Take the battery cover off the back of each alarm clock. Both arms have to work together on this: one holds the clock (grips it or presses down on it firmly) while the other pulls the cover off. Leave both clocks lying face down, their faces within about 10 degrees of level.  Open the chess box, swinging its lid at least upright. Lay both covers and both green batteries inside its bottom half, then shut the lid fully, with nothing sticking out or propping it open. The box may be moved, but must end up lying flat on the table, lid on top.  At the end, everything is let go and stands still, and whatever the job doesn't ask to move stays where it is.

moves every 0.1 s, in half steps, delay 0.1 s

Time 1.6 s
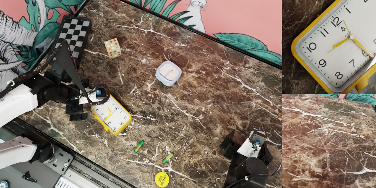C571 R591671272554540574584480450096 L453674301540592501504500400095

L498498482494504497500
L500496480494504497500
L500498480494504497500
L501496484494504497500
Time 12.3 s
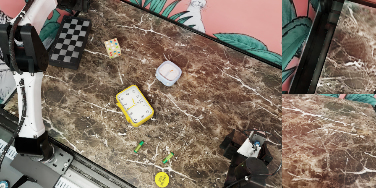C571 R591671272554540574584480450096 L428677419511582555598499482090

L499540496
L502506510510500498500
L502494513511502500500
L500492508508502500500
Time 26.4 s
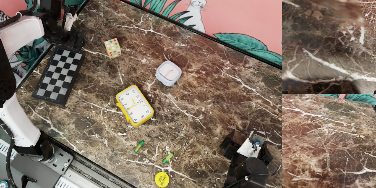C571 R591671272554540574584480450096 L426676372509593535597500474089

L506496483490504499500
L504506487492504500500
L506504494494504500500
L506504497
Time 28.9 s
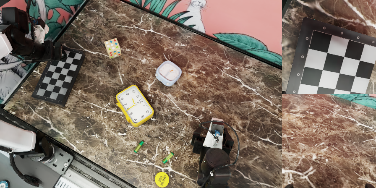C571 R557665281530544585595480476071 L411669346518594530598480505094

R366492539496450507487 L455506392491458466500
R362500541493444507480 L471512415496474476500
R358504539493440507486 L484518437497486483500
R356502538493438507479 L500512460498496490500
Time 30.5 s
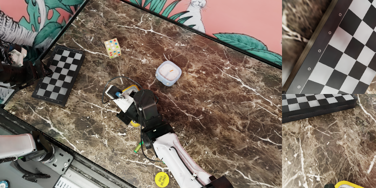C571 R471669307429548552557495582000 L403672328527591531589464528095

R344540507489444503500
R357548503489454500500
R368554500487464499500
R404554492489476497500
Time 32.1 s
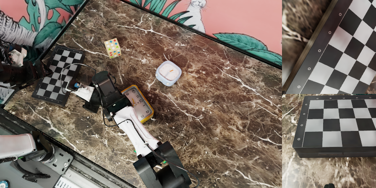C571 R436681312416549523527502596000 L403672328527591531589464528095

R499496501
R500496503
hold
hold
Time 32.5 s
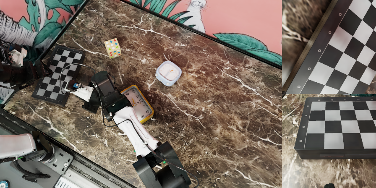C571 R436680312416549523527502596000 L403672328527591531589464528095

hold
R483514500 L490526499
R470526499500498500500 L484544499
R472528497 L484546499
R475530497 L487542504
R482524502 L489532514509502503500
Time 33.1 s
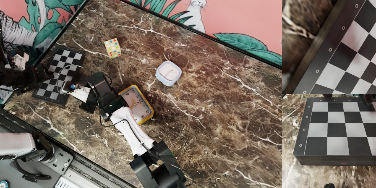C571 R432683312415548521525502597000 L402678326528592528588464530095

R485514510 L490532513509502503500
R492510509 L492526511507502501500
R490508507 L493516510507502501500
R487508507 L494508511507502501500
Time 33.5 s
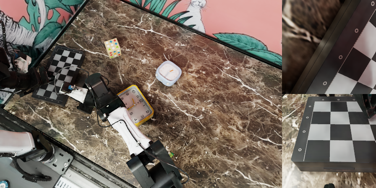C571 R429685312414547520524502597000 L401683326528592528588464530095

R485506507 L497508509506502503500
R490510504 L497508506
R493512504499504496500 L500506503
R493510507499504496500 L504504501
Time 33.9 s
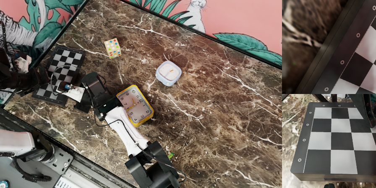C571 R426684312414547520523501597000 L401684327528591530588464529095

R490508510500506494500 L506504500
R496508507500506494500 L504504501
R499510504499506496500
R503512503499504496500 L499498507
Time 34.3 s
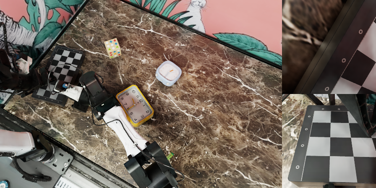C571 R425684313414547520524501597000 L401684326528591530588464529095

R503510503 L497498506
R503510503 L499498504
R503510506 L499498504
R501510504
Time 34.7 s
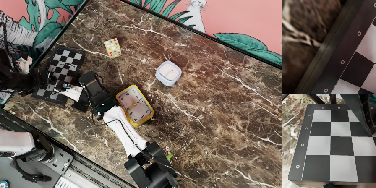C571 R425684313414548521524502597000 L401684327528591530589464529095

R503508503
R501504501
hold
hold
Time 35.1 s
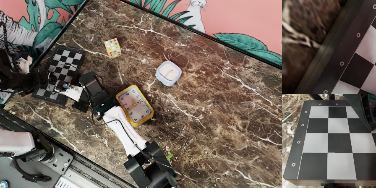C571 R425685314415549522526501597000 L401684327527591531589464529095

hold
L508500497
L517502494
L525502491
L528502491
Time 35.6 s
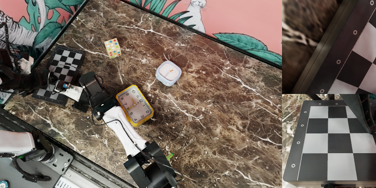C571 R425685314416549522526501597000 L402685327526591531589465528095

L532502490
R497496500 L537504488497498492500
R496494499 L532504487494498489500
R493492496 L530504484493500487500
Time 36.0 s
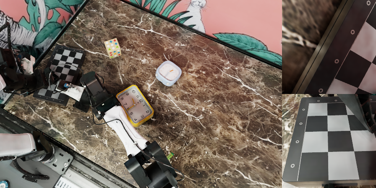C571 R426686314416550522527502596000 L404684327521592534591469528095

R491492494 L530496484491500486500
R490492496 L528490483491500486500
R491492494 L530478484491502486500
R491492494 L531468486493502485500
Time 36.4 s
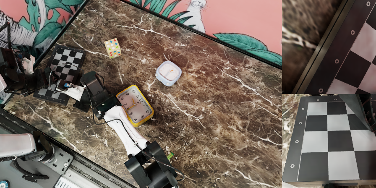C571 R426686314416550522527502596000 L404684327520592535591469528095

R493494496 L532462484491504486500
R493494496 L534460483491504483500
R493494496 L535460481491508483500
R493494496 L539460480490510482500
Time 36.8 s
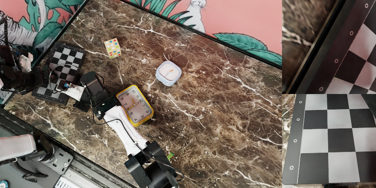C571 R426686314416550522527502596000 L404679327521591535591469528095

R494494497 L542460477490512479500
R496494499 L545458474491514475500
R499496499 L549456473491518475500
R500496500 L553456471491520472500
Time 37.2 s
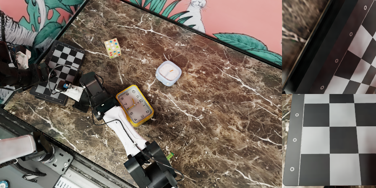C571 R425686314416549522526501597000 L405673327522591534592468525095

R500496500 L545454471493524470500
R500496500 L537454471494526469500
R500496500 L535450470498532467500
R501496501 L535450470503534469500
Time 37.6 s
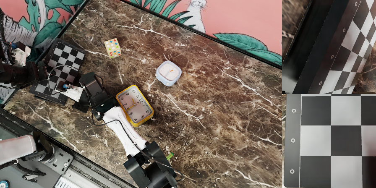C571 R425686313416549522526501597000 L407667326531590531591463517095

R511498503 L541456464510540482489
R523498505 L545460463514542491489
R541492501 L553464460526542508478
R558482501499504496500 L559470460534538522484
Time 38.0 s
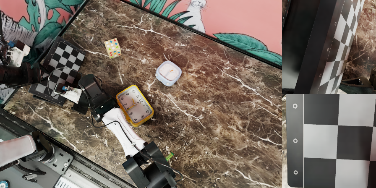C571 R424688311414548519523502597000 L411660322538587532592460497079

R588446499500506497500 L563484461540532539473
R610420499501508496500 L555494473543524553481
R641392499504508499500 L549504484539510555478
R661374501506508500500 L542506494534494553487
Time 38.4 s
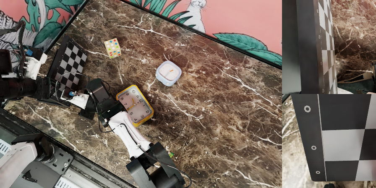C571 R433684305415549517522504597000 L423658314530585542594481471050

R675384493506508500500 L524506504536484552489
R682408483503506497500 L506502514539476552495
R679442469500504494500 L510510515540472551500
R675464462494502492500 L523514514543472551500
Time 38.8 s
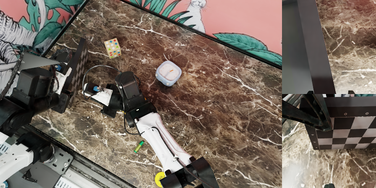C571 R457664304413545522525500597000 L434661310514583554591511460037

R661480456491500492500 L533528512539474543500
R651486455489500492500 L530534515536472538500
R628492455489500492500 L523536520534472531500
R610496454487500493500 L524538518534476528500
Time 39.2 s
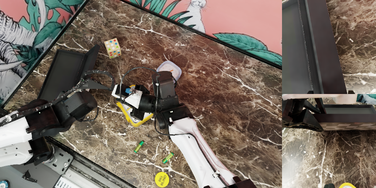C571 R483657301414544524526497597000 L443671307489578562584541464037

R583504458486500494500 L523534517531480522500
R565510463486500494500 L521534515530484521500
R545512468484500493500 L520524517527488515500
R535512473484502493500 L521516518526492514500
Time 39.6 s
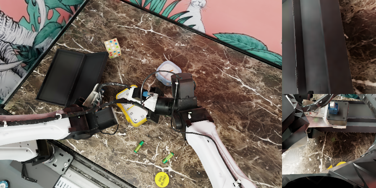C571 R490656299413544523524496597000 L446680306477571566578554470037

R530508479486504494500 L520506517524494510500
R528506480486506494500 L517502517521494507500
R528504483486506494500 L513498515517496506500
R528506483486506494500 L510496515516496504500
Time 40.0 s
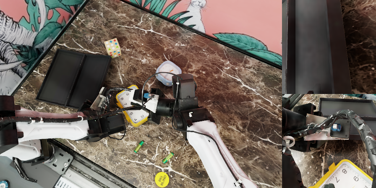C571 R491657297413545522523496597000 L448684306472566570576559474037

R525506486487506496500 L509490514514498503500
R518510487487504496500 L506488514513498504500
R508514489489502497500 L506486514511498503500
R503512491491500497500 L502486513511500506500
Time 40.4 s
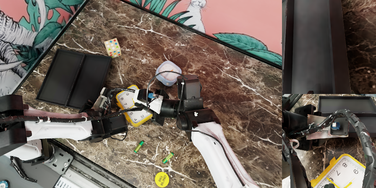C571 R494656296414547522525500597000 L450685306472565570578558476037

R501508496 L499488513510500507500
R500506500 L497488511510500507500
R500504503 L497488511509500508500
R500502506 L497490509507500507500
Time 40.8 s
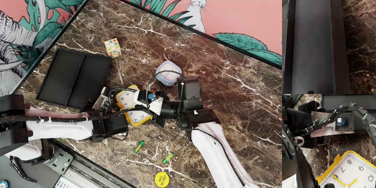C571 R494657295414548521525502597000 L450685307472564572577559477037

R500502506 L494492506503500506500
R500502506 L493496501
R500502506 L493498499
R500502506 L496500499
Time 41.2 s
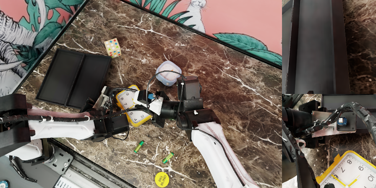C571 R494657295415548521525502597000 L450684308471562573576561479037

R499500504
R499500504
hold
R517484497499506499500 L510500496
R532466490497512497500 L518500493
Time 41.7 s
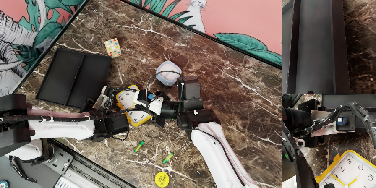C571 R494657295415548521525502597000 L450683308471561573576562478037

R562454477489534492500 L531498491
R583444464481554485500 L539500488
R592450455473570482500 L541498487
R593464460467578479500 L538496484
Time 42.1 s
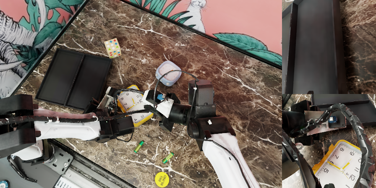C571 R505649292424554536544503590000 L456682307472561574575562478037

R593488462460584478500 L531480486
R596504462457590478500 L525466486
R600510458456594476500 L542460457487498493500
R603510455456594476500 L560460427476502487500
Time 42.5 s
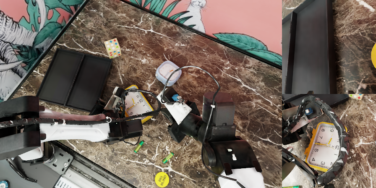C571 R518644287449568552576507565000 L463677306472560575575562478037

R608508452459594476500 L573474403457508478504
R608506450462592476500 L567488395443510475500
R607498451469584478500 L560502393433510471506
R604494451476574479500 L565506391428514468500
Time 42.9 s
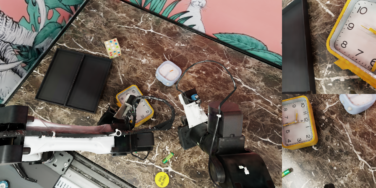C571 R531645282477582553595507531000 L474672294485573567579550464040

R589504458483554483500 L575512386426516467500
R572512464489536489500 L587514380425520463500
R548508477496522493500 L592516380432520464500
R525504483499512496500 L595514383436518465500
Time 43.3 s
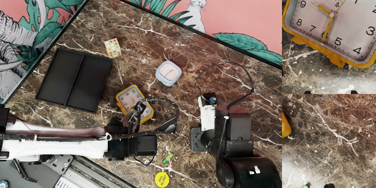C571 R543646277496587549600501506000 L484674279500592540581523447042

R511504486499508499500 L585514399452514472500
R507504487 L573520417464508479500
R507502487 L550522443476504487500
R507502487 L534518463482502490500
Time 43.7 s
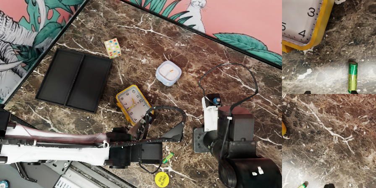C571 R543646276497588548600500505000 L492676269509596526579509439042

R507502490 L527508476484500490500
R504502493 L524504479487498490500
R503502497 L522504480486498492500
L520504480487498493500
